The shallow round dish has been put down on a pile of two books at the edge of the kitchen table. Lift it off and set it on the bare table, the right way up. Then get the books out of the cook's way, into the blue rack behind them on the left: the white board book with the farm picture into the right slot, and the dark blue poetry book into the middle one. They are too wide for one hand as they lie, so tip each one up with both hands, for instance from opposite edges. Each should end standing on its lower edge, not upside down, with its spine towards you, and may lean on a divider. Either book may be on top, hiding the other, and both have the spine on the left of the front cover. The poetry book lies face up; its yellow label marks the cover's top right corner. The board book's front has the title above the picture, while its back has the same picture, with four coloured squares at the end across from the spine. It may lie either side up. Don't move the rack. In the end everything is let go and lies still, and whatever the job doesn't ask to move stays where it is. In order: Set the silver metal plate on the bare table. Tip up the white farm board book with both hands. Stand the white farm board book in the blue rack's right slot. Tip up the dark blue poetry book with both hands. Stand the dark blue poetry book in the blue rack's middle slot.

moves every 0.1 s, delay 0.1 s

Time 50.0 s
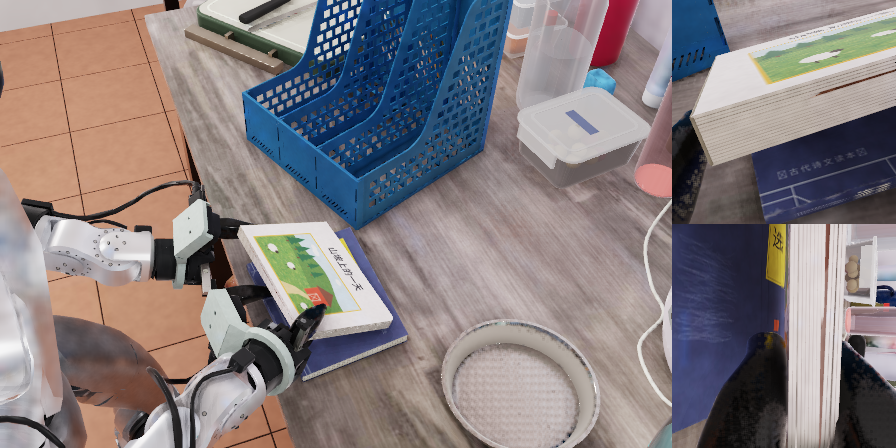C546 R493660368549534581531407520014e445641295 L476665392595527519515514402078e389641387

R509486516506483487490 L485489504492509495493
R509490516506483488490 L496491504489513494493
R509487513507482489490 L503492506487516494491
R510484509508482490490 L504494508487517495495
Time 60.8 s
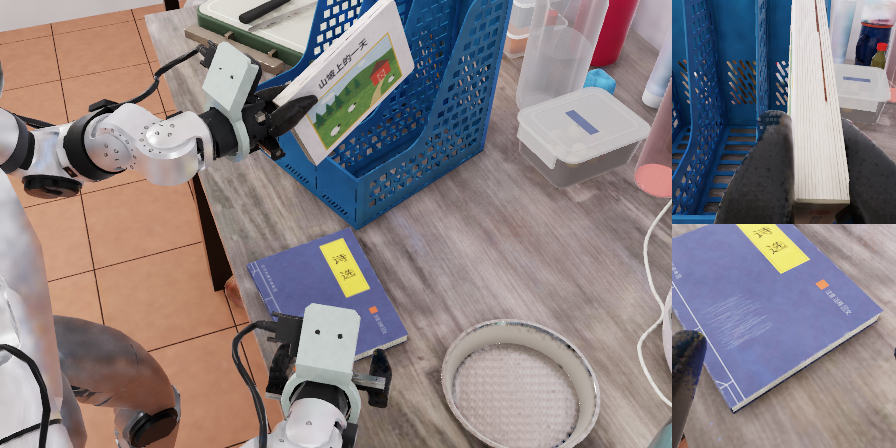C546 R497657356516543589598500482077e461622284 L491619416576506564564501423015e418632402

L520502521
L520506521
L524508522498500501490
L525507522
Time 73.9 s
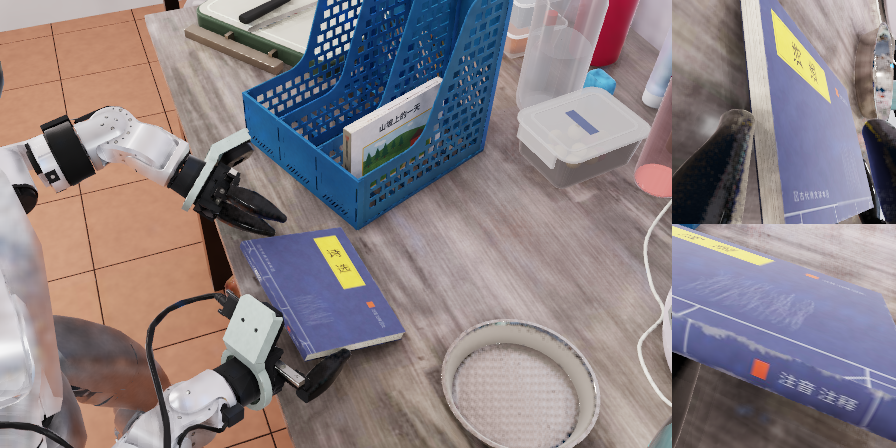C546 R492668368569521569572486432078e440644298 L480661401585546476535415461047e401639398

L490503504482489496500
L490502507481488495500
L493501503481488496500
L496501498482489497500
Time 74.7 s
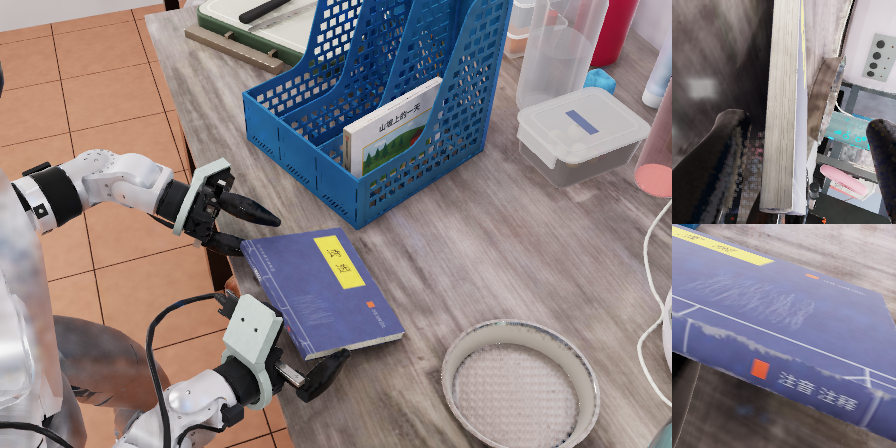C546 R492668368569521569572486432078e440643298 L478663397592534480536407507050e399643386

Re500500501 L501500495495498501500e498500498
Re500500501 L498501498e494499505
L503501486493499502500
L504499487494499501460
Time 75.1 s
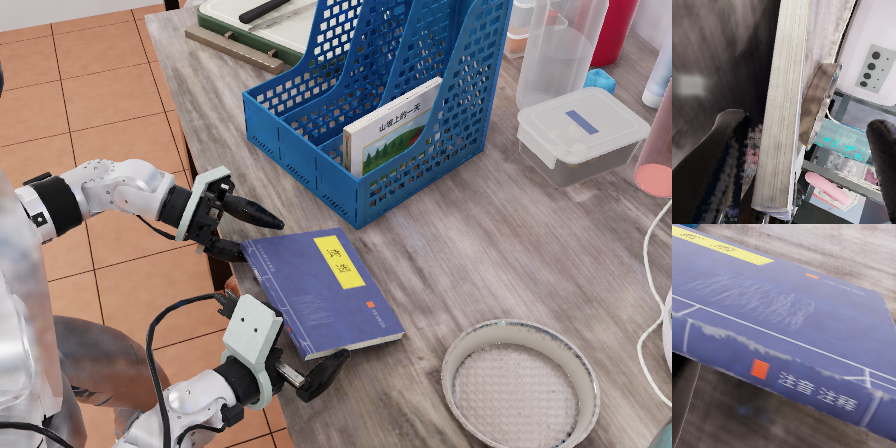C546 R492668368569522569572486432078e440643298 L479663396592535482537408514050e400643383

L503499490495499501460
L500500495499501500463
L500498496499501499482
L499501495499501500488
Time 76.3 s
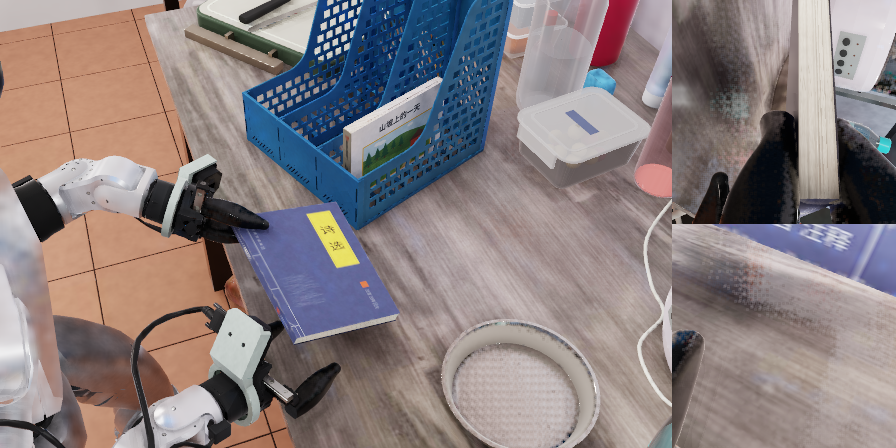C546 R489668363569522569572486433078e437641293 L476653393595527486528404507013e395643380

R496496490 L493467521516493496490
R497497491 L493471519513494496490
R498496493 L496470522513493496490
R498497493 L497469526514492497490
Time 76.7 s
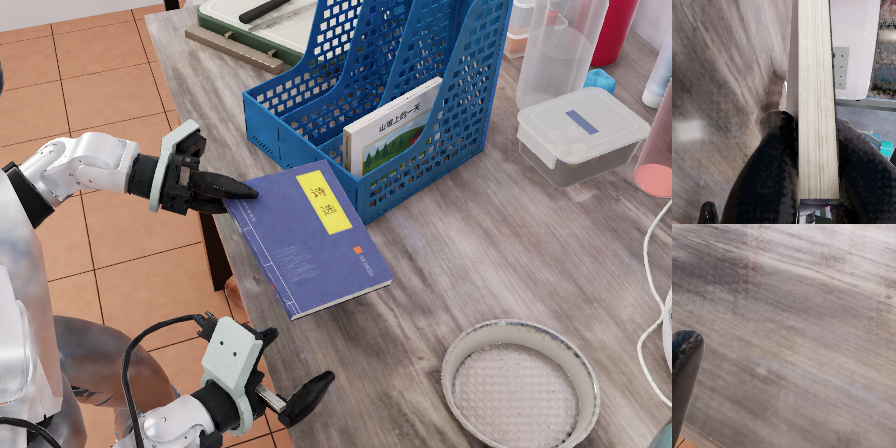C546 R487667360569522569572486433078e436640291 L474645398596527494526404492013e394643380

R498498494 L499470524512492496490
R498498495 L500469525512491497490e512500508
R498498494 L501468527513491498490e516499511
R498498494 L500471525512491498490
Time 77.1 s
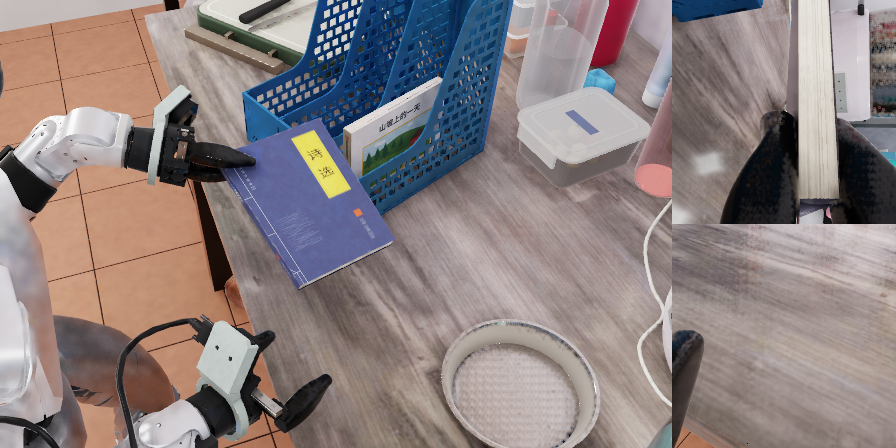C546 R486666358569521569572486433078e435639289 L474636405596526505527406480013e396643383

R500498497 L499472526512490501490
L499470529513489503490
L500473525511490501490
L498474523510490501490
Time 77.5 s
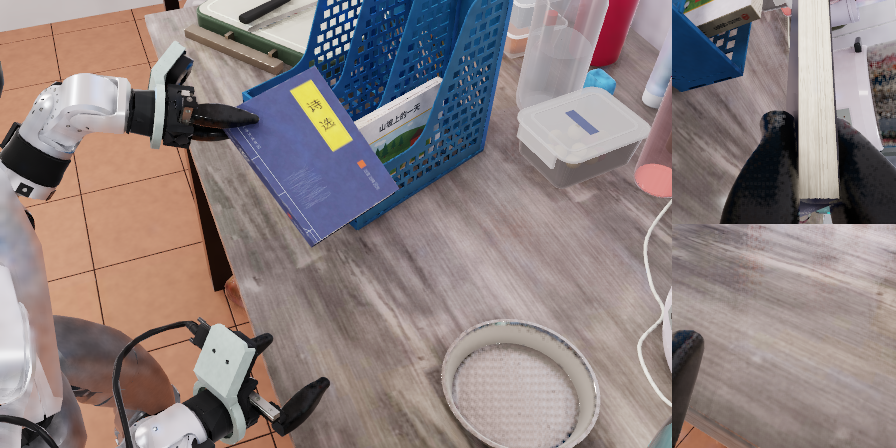C546 R486666357569521569572486433078e435638288 L474627413594527518532411468013e402642389

L498474524512489503490
L498476521510490502490
L497480520511489502490
L498481519512488502490
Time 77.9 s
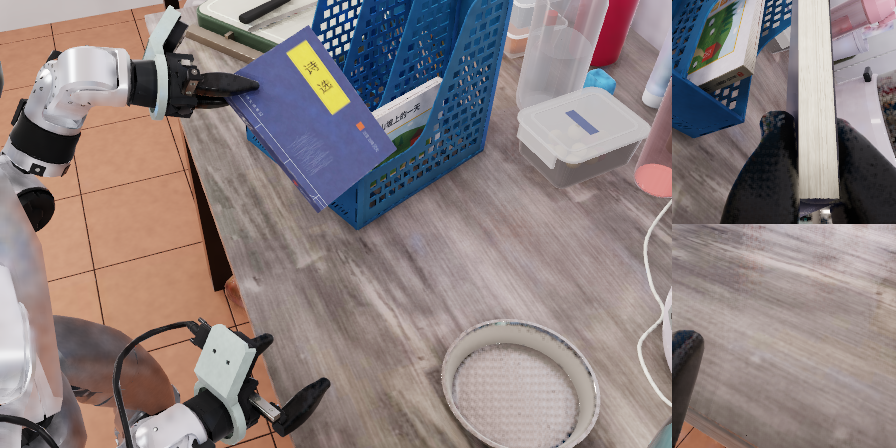C546 R486666357569521569572486432078e435638288 L474621418591529530539417461013e406640395

L499481517511490500490
L499483515511489499490
L499484515512489499490
L499483514512489498490
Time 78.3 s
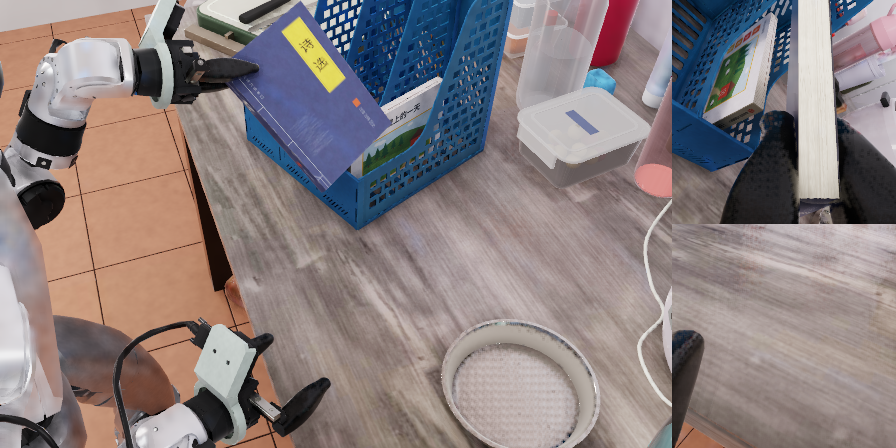C546 R486666357569521569572486432078e435638288 L474617422586527542546424455013e409639396

L500485513511490497490
L499486512511491497490
L500485511512491496490
L500486509510493496490
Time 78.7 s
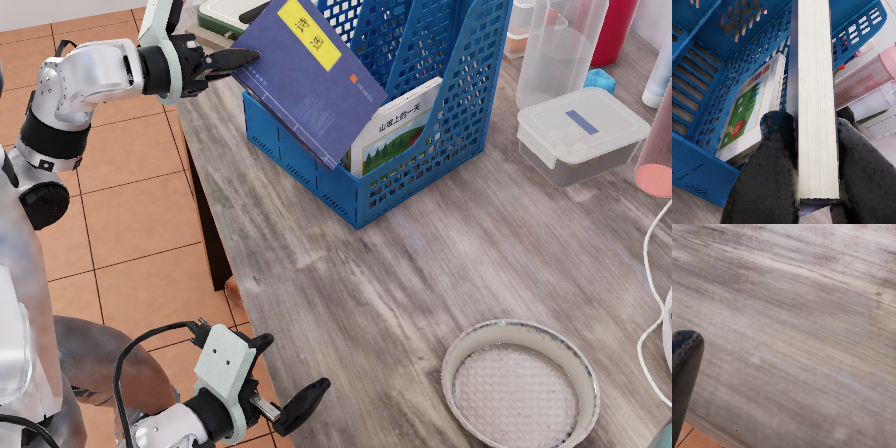C546 R486666357569521569572486432078e435638288 L474614426582522553551430451013e410639396

L499486509511493495490
L498486510514492495490
L498487509513492495490
L498488507519495504490
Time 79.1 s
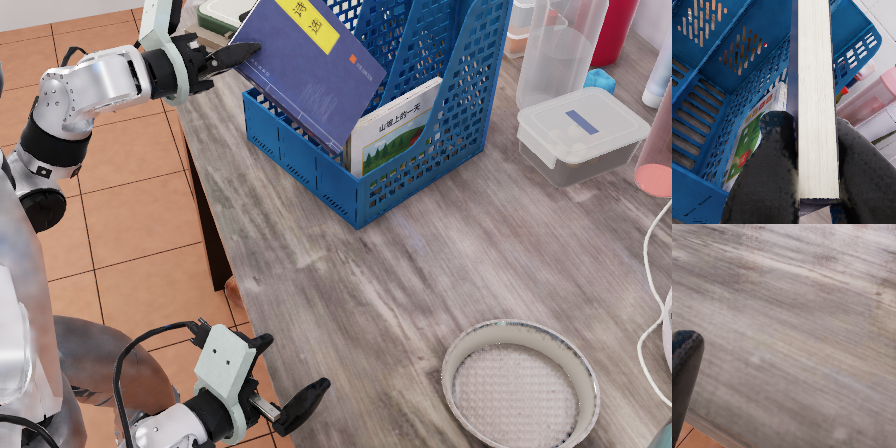C546 R486666357569521569572486432078e435638288 L474613427578514561554436445013e410639396

L499489505524499513490
L498491505529500520490
L499492504529501521490
L498493504530500521490
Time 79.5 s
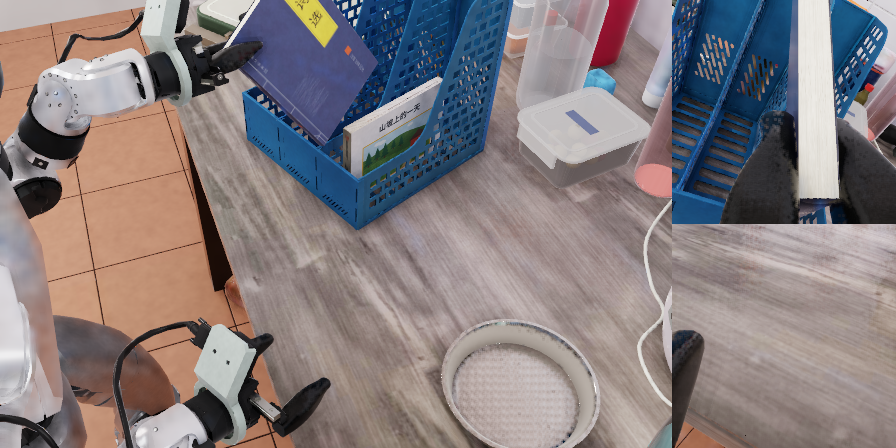C546 R486666357569521569572486432078e435638288 L474612428577510563562463430013e408636401

L498492505530500521490
L497492505520499513490
L497491506510498504490
L498491506503497498490
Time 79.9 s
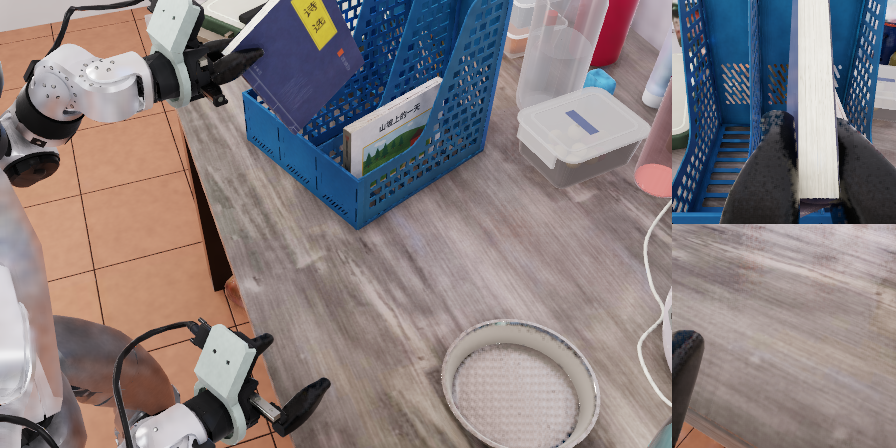C546 R486666357569521569572486432078e435638288 L475612427578511562562500422013e407632408

L498489507502497496490
L497489508502496496490
L497488508502496496490
L497490508501496496490
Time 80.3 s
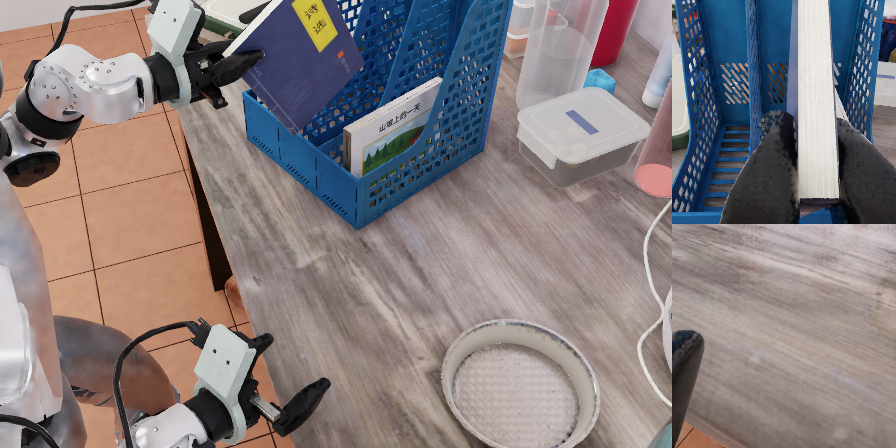C546 R486666357569521569572486432078e435638288 L475612427578510562563501422013e407632408

L498493505501498497490
L499497503
hold
hold
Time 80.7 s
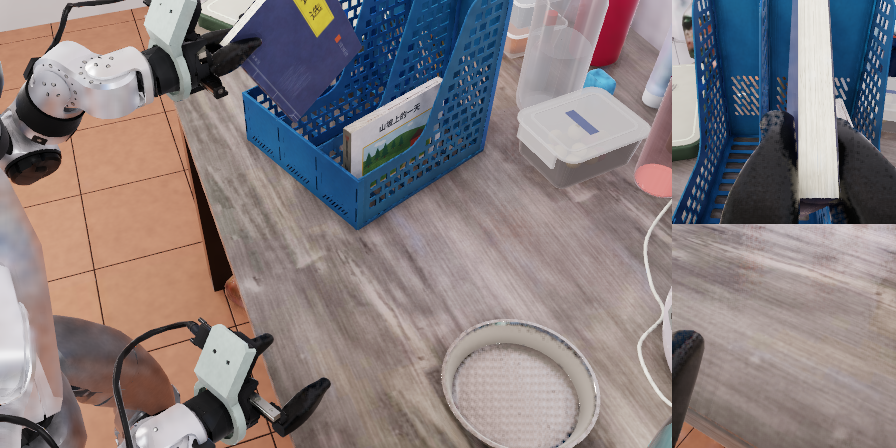C546 R486666357569521569572486432078e435638288 L474609429576507565565500424013e407631408

hold
hold
L511499510498500503490
L522496520496500505490
L529496526494500507490
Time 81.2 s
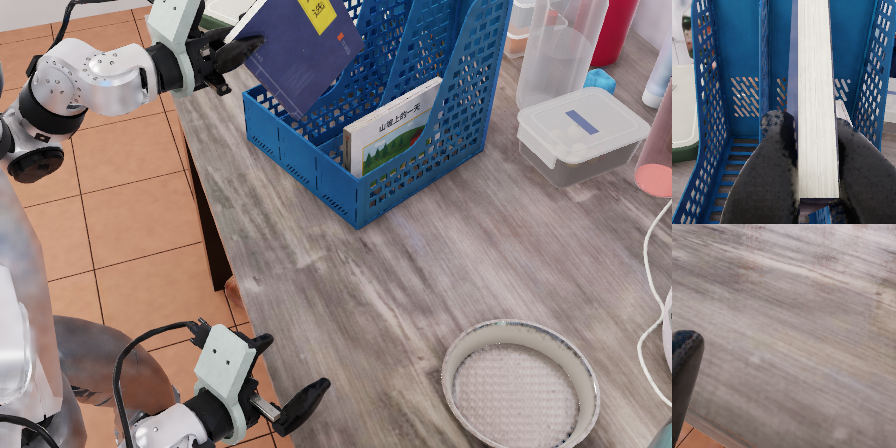C546 R486666357569521569572486432078e435638288 L476608431576508565565500424013e409630409

L529505528491500509490
L528511529490500510490
L519511521492500508490
L513520518490501508490
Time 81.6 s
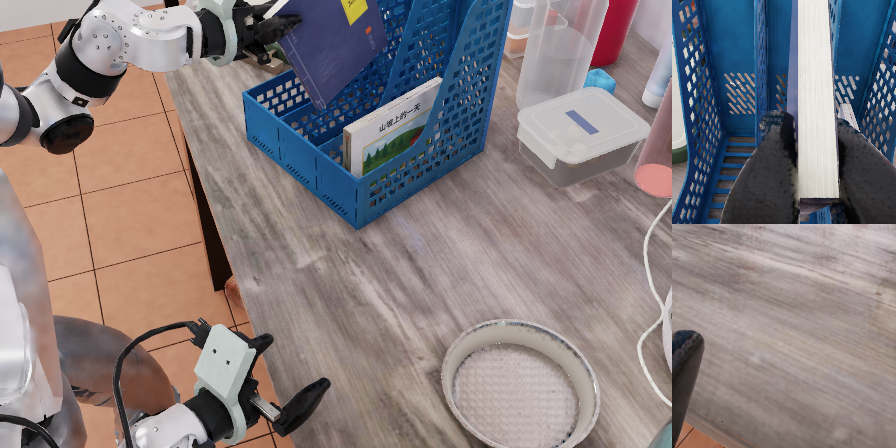C546 R486666357569521569572486432078e435638288 L486609440574521563565499424013e417623412

L510528516487501509490
L508522513490501507490
L507523511489501506490
L507525510489502506490
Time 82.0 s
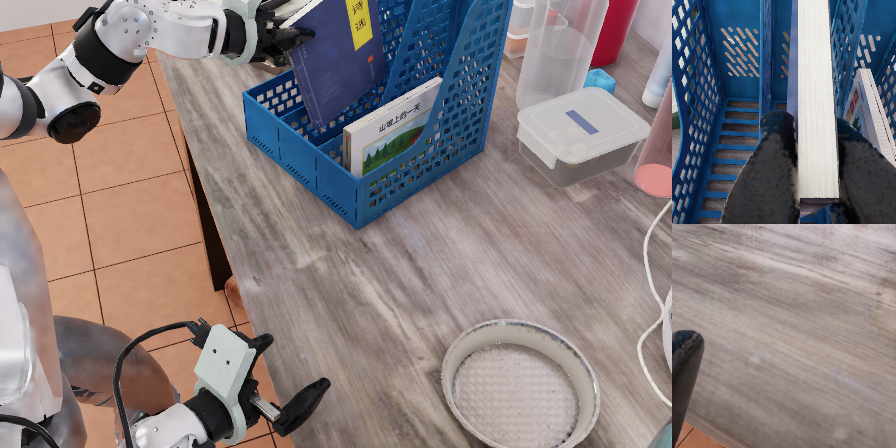C546 R486666357569521569572486432078e435638288 L489619445571536560565496424013e420620413

L506521509490501505490
L504518508492501505490
L505515506493502504490
L504514506494502503490
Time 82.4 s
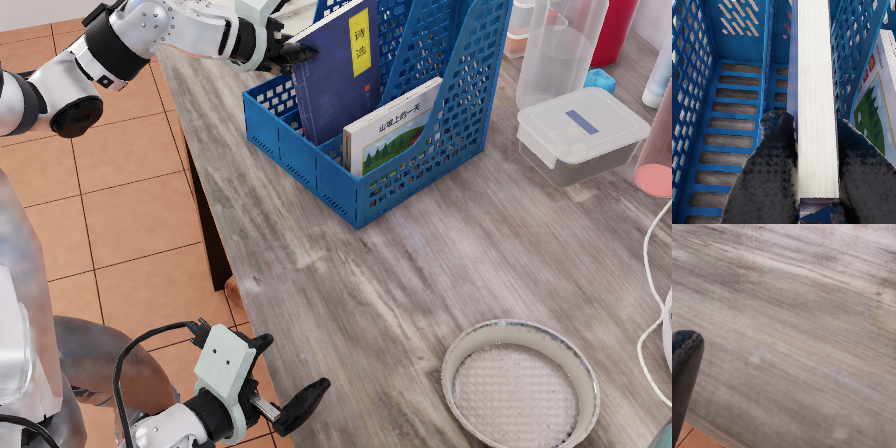C546 R486666357569521569572486432078e435638288 L490628449568549554565491425013e420619414

L504509504496501502490
L504505502497501501490
L504503501
L504503501498502500490
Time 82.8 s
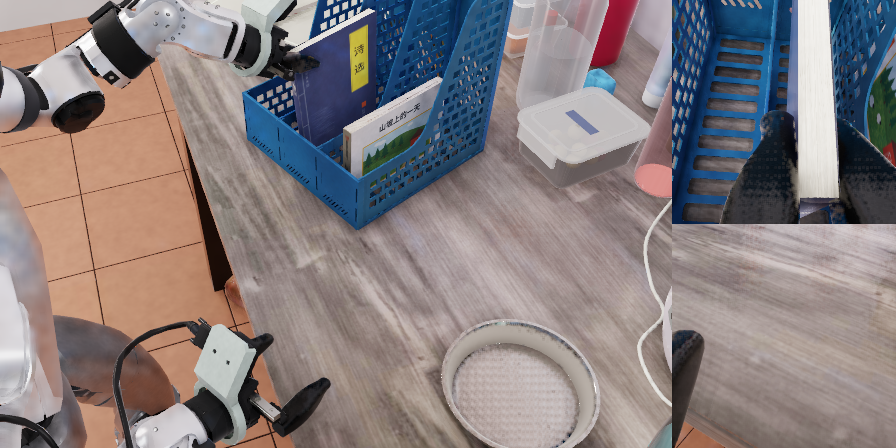C546 R486666357569521569572486432078e435638288 L490633451566555551566489425013e421617414

L504502501498501500490
L503503502
L504502501498501500490
L504501500
